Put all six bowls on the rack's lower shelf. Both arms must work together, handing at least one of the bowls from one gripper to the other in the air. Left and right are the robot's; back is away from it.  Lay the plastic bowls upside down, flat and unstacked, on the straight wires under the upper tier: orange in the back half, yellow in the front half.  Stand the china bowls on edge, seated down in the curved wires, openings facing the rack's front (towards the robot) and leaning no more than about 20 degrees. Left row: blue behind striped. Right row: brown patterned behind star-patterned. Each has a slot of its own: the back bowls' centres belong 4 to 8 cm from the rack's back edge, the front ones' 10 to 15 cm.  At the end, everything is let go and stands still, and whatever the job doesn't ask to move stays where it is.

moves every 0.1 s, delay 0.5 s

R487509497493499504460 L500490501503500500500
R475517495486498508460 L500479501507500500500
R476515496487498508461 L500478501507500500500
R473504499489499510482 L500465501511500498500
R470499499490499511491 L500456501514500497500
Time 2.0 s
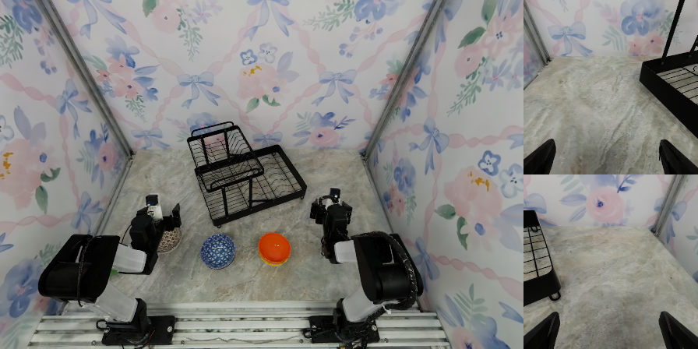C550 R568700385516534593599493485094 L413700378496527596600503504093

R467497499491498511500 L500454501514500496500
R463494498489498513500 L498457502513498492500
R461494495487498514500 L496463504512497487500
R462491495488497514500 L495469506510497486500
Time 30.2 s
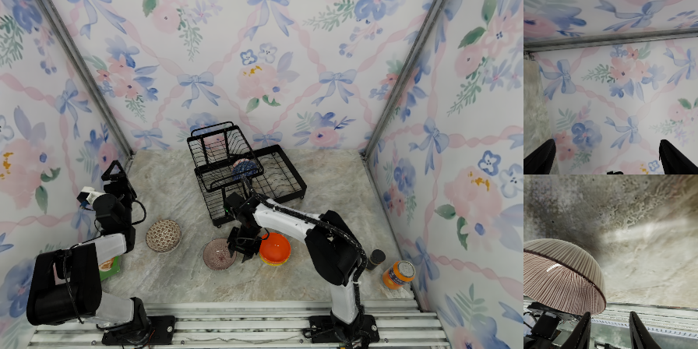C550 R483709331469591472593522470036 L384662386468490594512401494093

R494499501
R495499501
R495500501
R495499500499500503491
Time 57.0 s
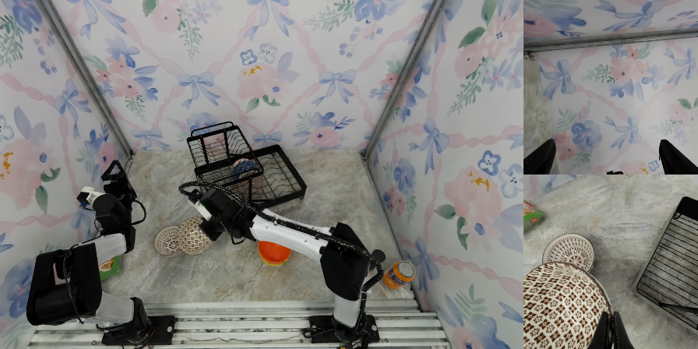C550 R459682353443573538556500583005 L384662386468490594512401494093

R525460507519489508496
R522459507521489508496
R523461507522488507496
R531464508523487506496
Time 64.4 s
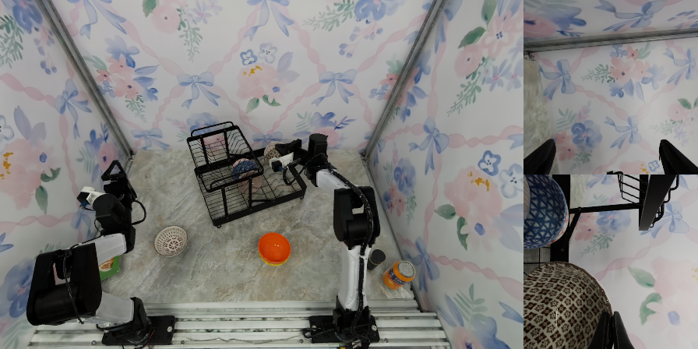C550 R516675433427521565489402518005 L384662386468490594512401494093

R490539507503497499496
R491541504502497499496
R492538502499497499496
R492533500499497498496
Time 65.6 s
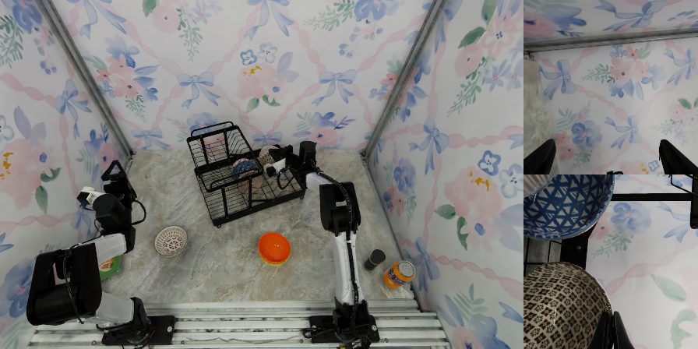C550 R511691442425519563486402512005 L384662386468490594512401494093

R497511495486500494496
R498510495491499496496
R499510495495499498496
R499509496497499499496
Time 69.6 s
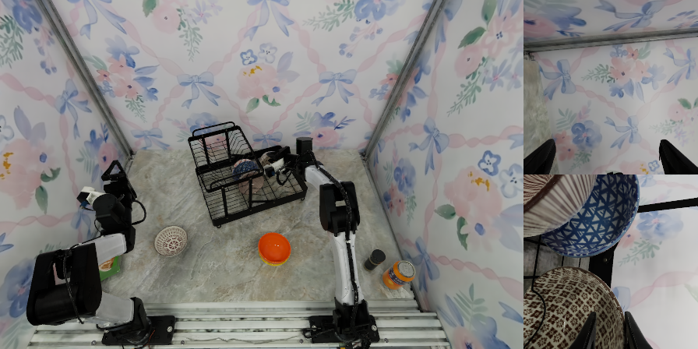C550 R511697438426539554477409533026 L384662386468490594512401494093

R515473460488509505500
R512472474492508504500
R511472474491509503500
R511475470489510503500
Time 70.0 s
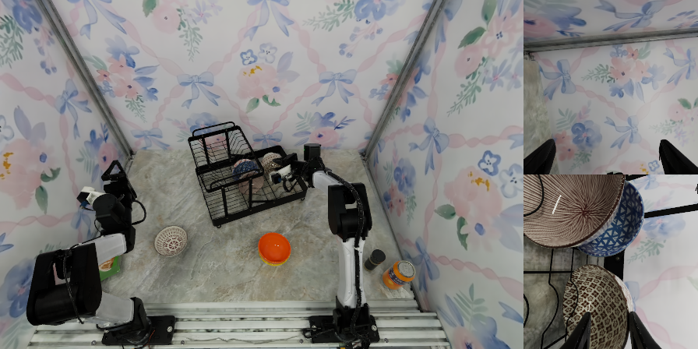C550 R517697427427543553478411541036 L384662386468490594512401494093

R511478460485511503500
R506474457484513504500
R501474457484514504500
R500478461484514503500
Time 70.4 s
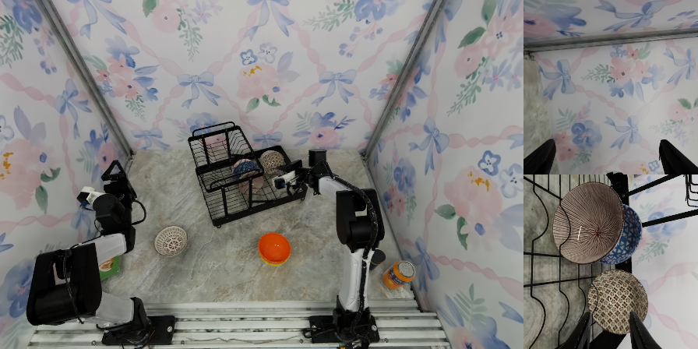C550 R519694416428546551483416552036 L384662386468490594512401494093

R491482461484514503500
R487485461483514504500
R486487461483515504500
R485486462484516504500
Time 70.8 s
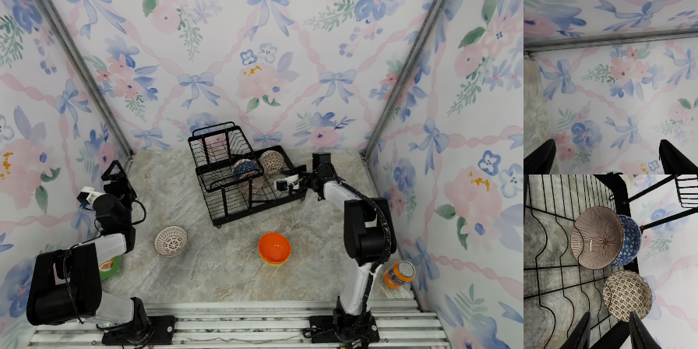C550 R522689404430551550490424564036 L384662386468490594512401494093

R484486464484518504500
R484487465484518504500
R482488467485519504500
R481489469485520504500
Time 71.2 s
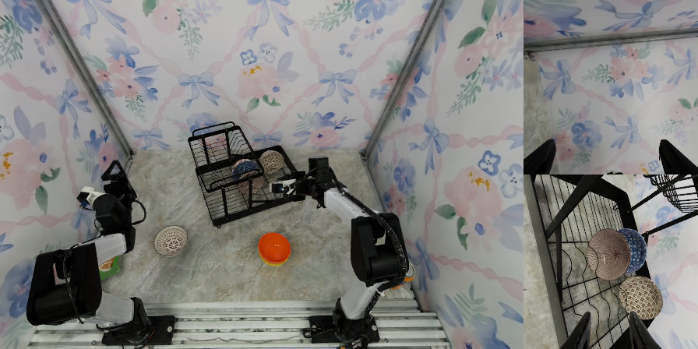C550 R517685392433556548499434575036 L384662386468490594512401494093

R481490470486520504500
R479490473486521505500
R478490475487521505500
R476490477487522505500
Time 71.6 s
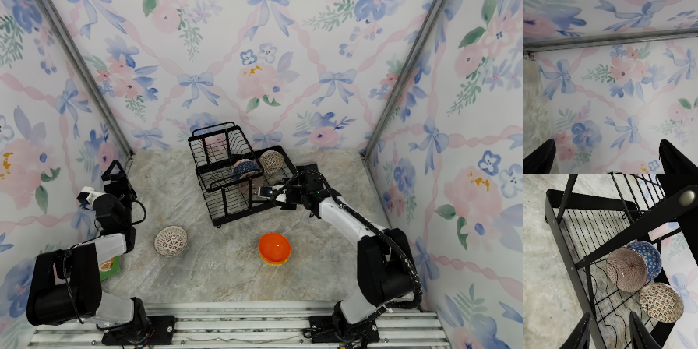C550 R508682378436562546510448585036 L384662386468490594512401494093

R474488481488522506500
R472483485490523507500
R469480490491523508500
R481483498495519506500
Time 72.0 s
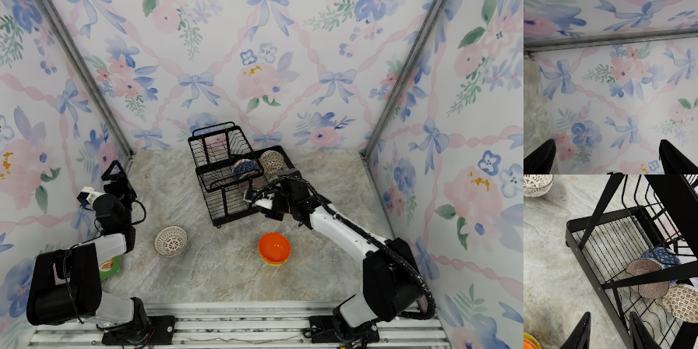C550 R499681369439566544520459589036 L384662386468490594512401494093

R480489499494519505500
R477491497493519505500
R467489495492520506500
R475487496495515506500
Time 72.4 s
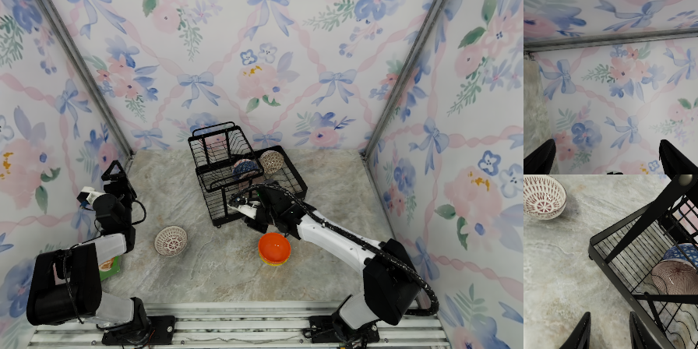C550 R488682359443571542533473590036 L384662386468490594512401494093

R476489499494517506500
R474491500493518507500
R468493500492519507500
R463497497490519507500
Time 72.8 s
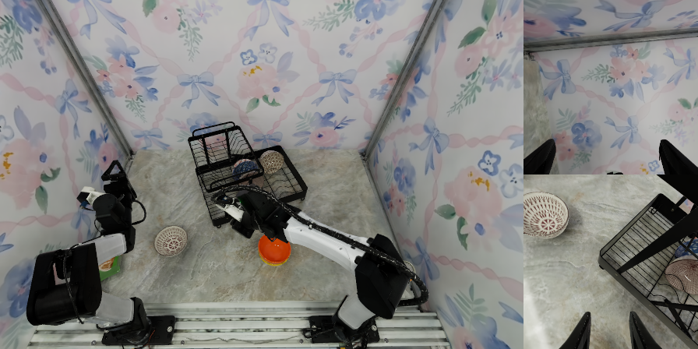C550 R477682354447574542547484587036 L384662386468490594512401494093

R463499500489521507500
R471496504491520506500
R471499508490520505500
R471502510488521505500
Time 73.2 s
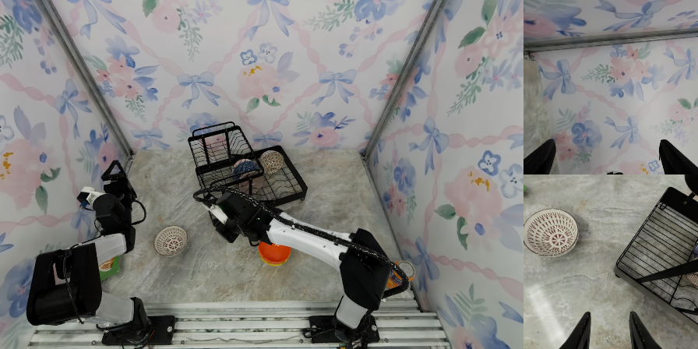C550 R467684351449576541557494582036 L384662386468490594512401494093

R475499511491518504500
R477505513489518503500
R477507515488518503500
R480502514491515503500
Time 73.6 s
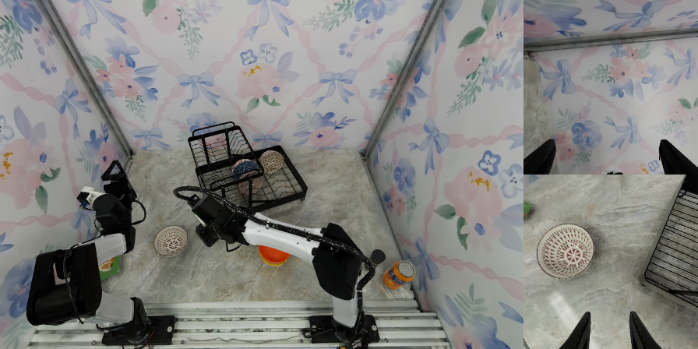C550 R456688349451579538566505575036 L384662386468490594512401494093

R484504515492513503500
R489503514493511502500
R487499517494509503500
R489499515496508503500
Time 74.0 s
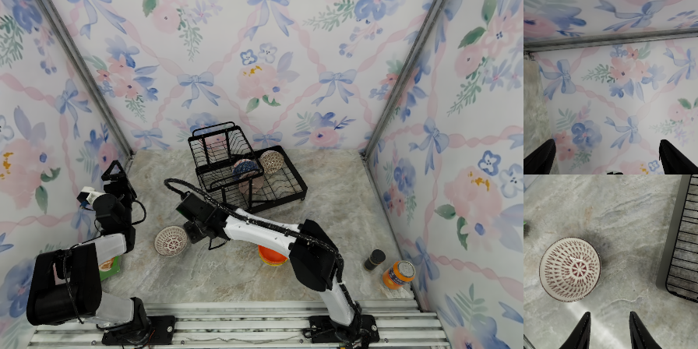C550 R446692352455582535577516562036 L384662386468490594512401494093

R496501511497507502500
R501501508499505501500
R502500506500504501500
R501500506501503501500
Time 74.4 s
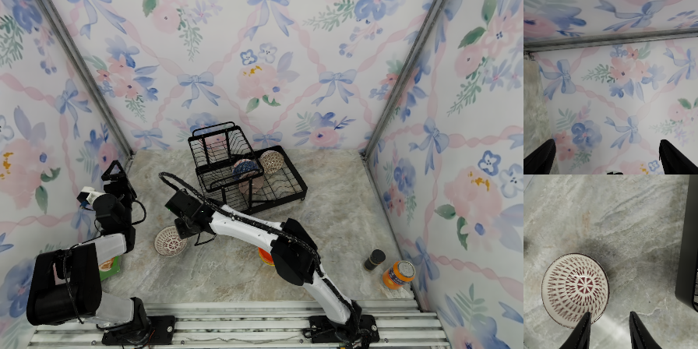C550 R439696355457584532582522552036 L384662386468490594512401494093

R501503506501503500500
R501506505501503500500
R501508505501503500500
R501505505502503500500
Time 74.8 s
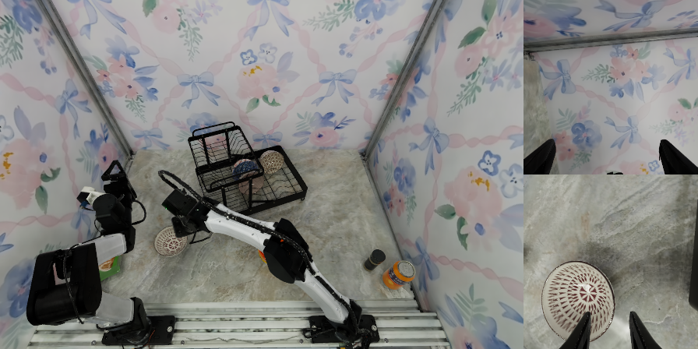C550 R436699356457586530584525548036 L384662386468490594512401494093

R500501505502503500500
R500499506502502501500
R500498506502502501500
R500497506502502501500
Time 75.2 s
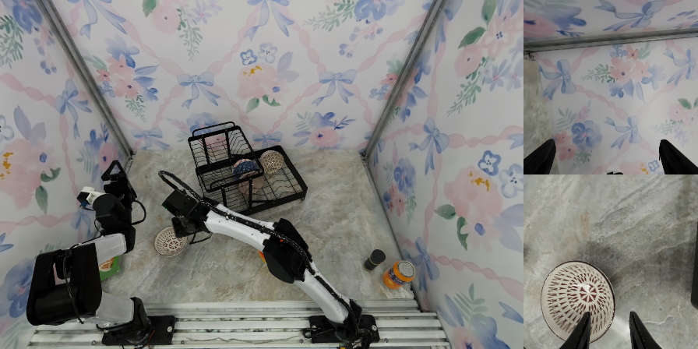C550 R436700356458586529584525548036 L384662386468490594512401494093

R500497506502502501500
R501498505
R501498504
R502498503
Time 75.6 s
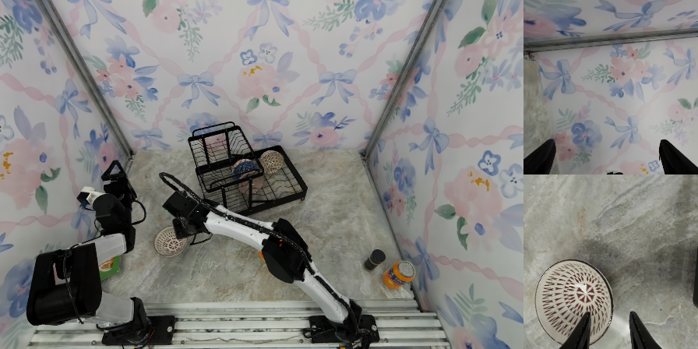C550 R437702356458586529584525547036 L384662386468490594512401494093

R502498503
R502498503
R502497503
R501497502
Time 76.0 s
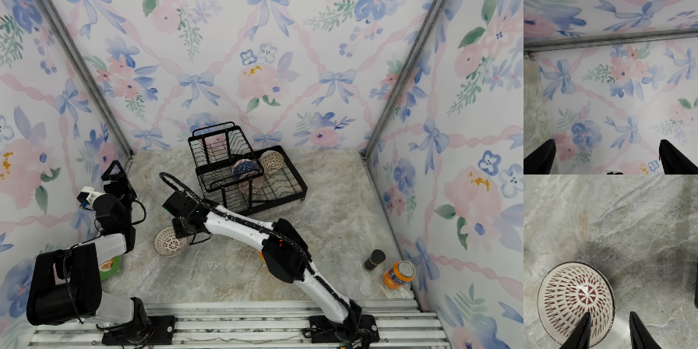C550 R436702356457586529584526547036 L384662386468490594512401494093

R501497502
R501497501
R500497501
R500497500
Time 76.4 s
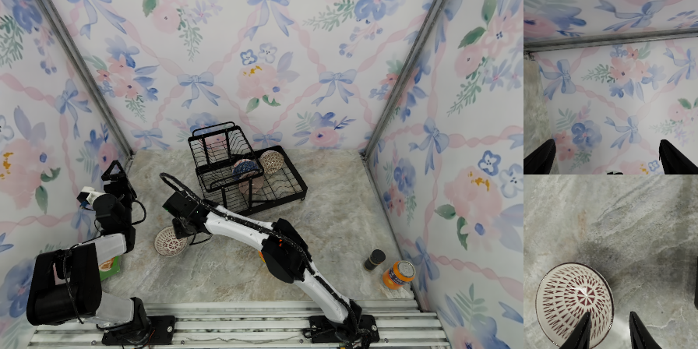C550 R436702357458585530585526547036 L384662386468490594512401494093

R500497500
R500497500
R500497499
R500498500
R500497500
R500498500
R500498500
R500498500
R495507500502500502500
R491516500503500504500
R491525498503500503500
R491525496502500502500
R490516497502500502500
R491514497
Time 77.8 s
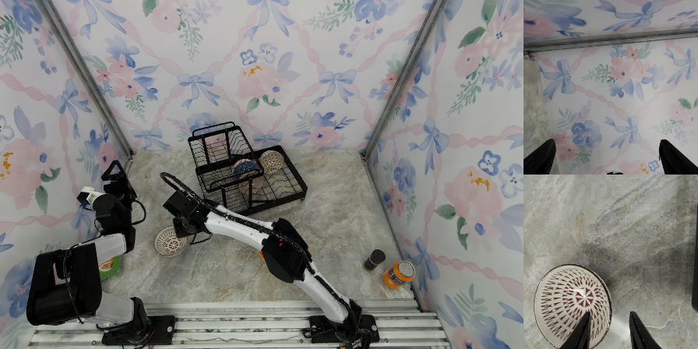C550 R436702357458585531585525546036 L384662386468490594512401494093

R493514496500500500492
R495515494499500499492
R496515494499499499495
R496515494
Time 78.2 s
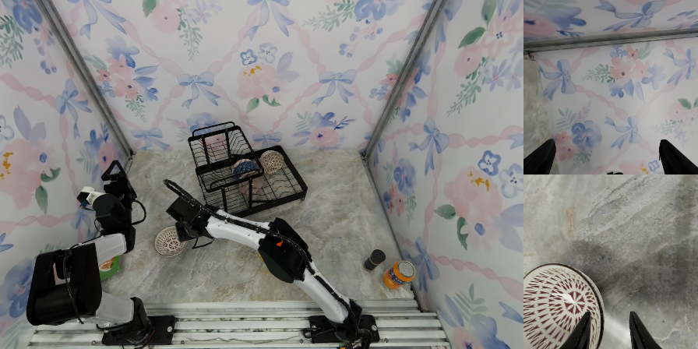C550 R437709358458585532585525546036 L384662386468490594512401494093

R496515494
R496515493
R497515493499499498491
R498513494499499498491
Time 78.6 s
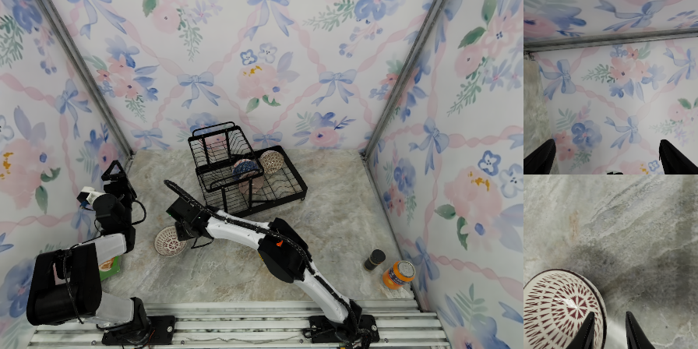C550 R436709358456583533585527545028 L384662386468490594512401494093

R500509497499500499495
R501503500
R500498502
R500497502
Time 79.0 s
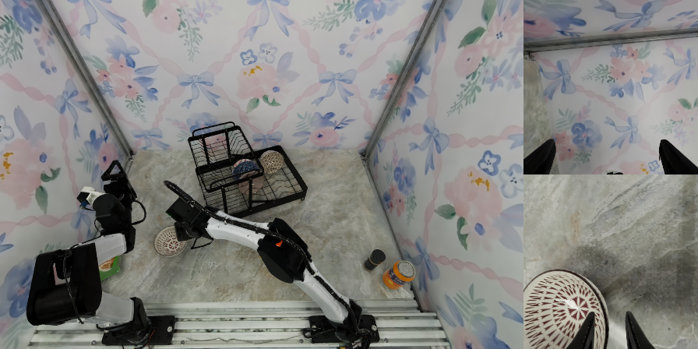C550 R435709358456583533585527546026 L384662386468490594512401494093

R500497502501500500481
R500497502501500500481
R501497502501500500494
R501498501500500500495
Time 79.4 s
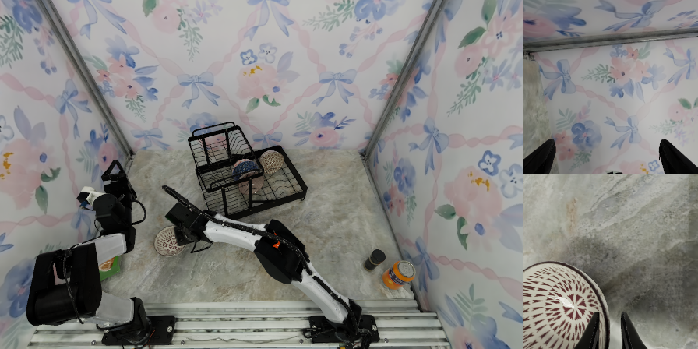C550 R435713356457584532585526546020 L384662386468490594512401494093

R501498501500500500495
R505492499499500497495
R509485496498500495495
R501470500501498499495
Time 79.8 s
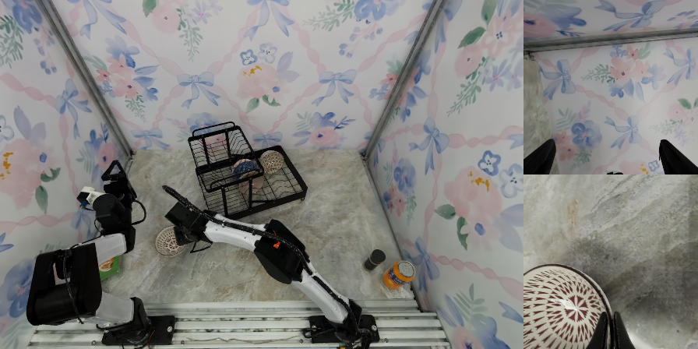C550 R434713356456584532585526546006 L384662386468490594512401494093

R489454505505496505495
R494446506511490507495
R503441505516484508495
R519442499519480506495
R524436495520479507495
R514435501519482510495
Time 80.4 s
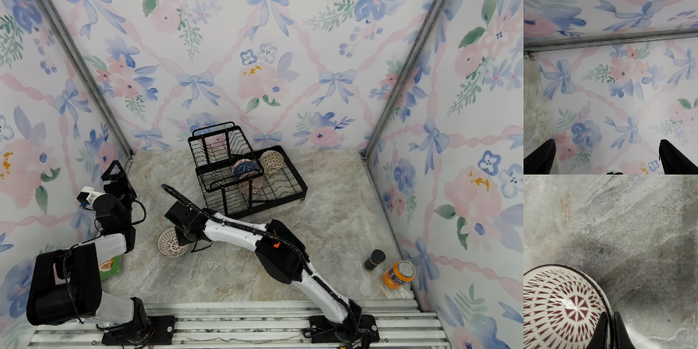C550 R437712356461587531586523546006 L384662386468490594512401494093

R513436502519483511495
R515442500519482510495
R518451497517483508495
R521450498517483507495
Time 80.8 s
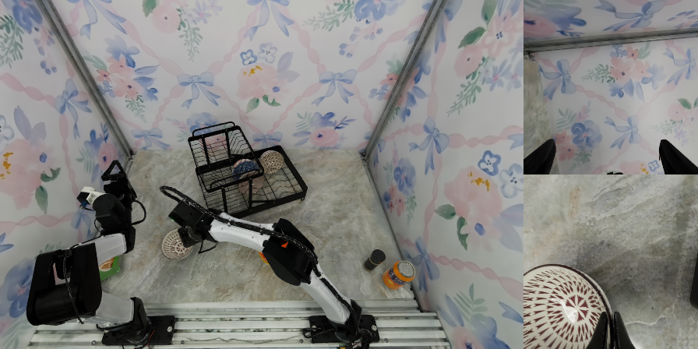C550 R442708353460586531579516559006 L384662386468490594512401494093

R521447500518482508495
R520449500517483507495
R523449504518483507495
R524451507518483506495
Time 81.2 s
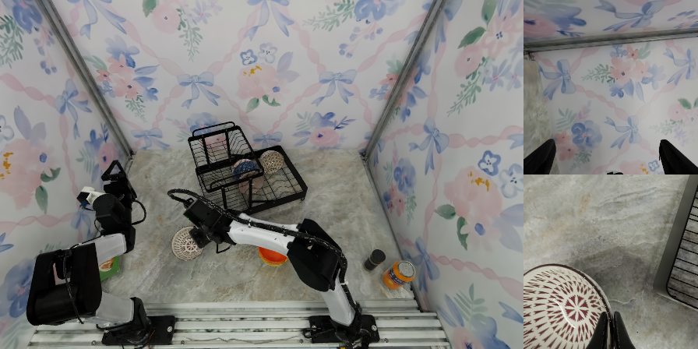C550 R454698351454581536567505574006 L384662386468490594512401494093

R527455508518484506495
R528456510519484505495
R528457510519484504495
R527457511520484504495
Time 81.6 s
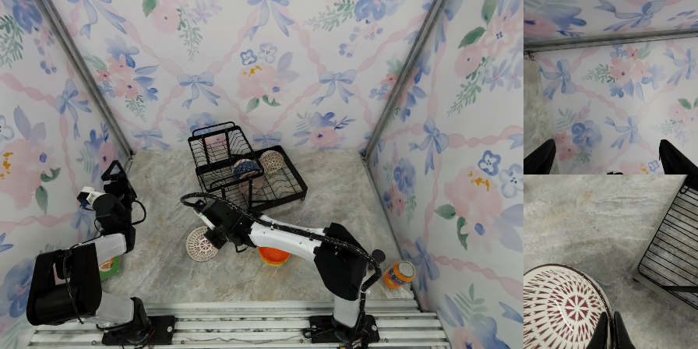C550 R463692350451578538558496582006 L384662386468490594512401494093

R528458512521484504495
R529459512521484503495
R526460511521484503495
R525460512522484502495
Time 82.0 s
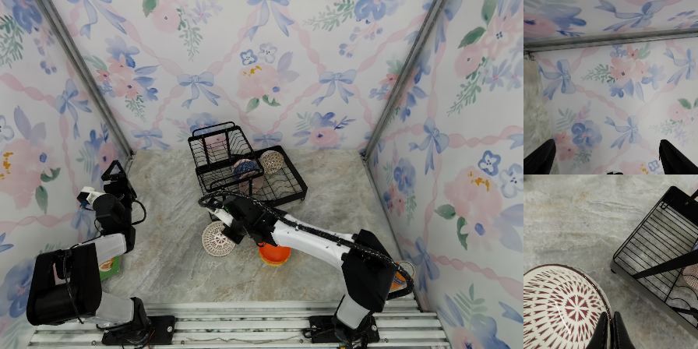C550 R477685354448574542546482587006 L384662386468490594512401494093

R525462513523483501495
R522464512522484502495
R523464514523484501495
R523464515524484501495
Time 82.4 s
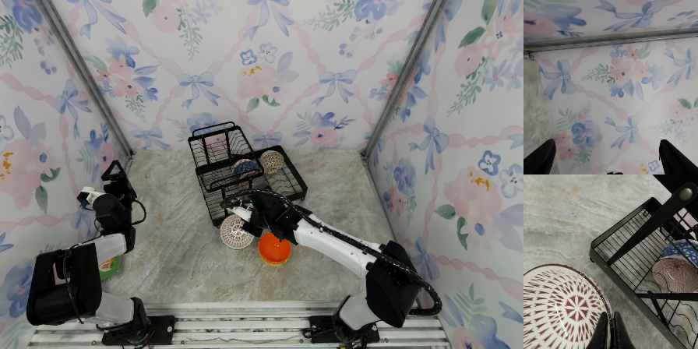C550 R489680358447570547538470588006 L384662386468490594512401494093

R518465514523484501495
R518465517525484501495
R517465520526483500495
R515466518525484501495
